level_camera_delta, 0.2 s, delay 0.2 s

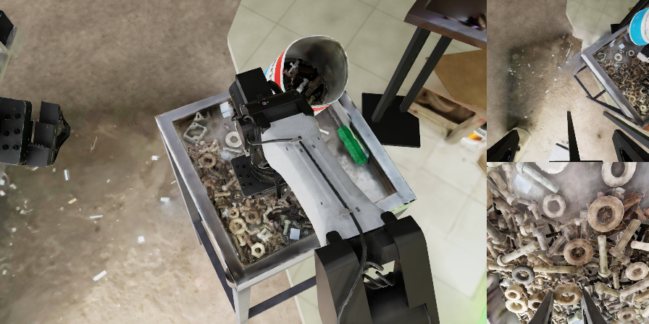R 37 755 284, -1 100 2, 94 0 35, 29. L -258 500 265, 10 88 47, 98 -2 -19, 95. Camera 802, 0 92 40, 100 0 0

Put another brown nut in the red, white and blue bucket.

R525373535532503506471 L500500500500500500501
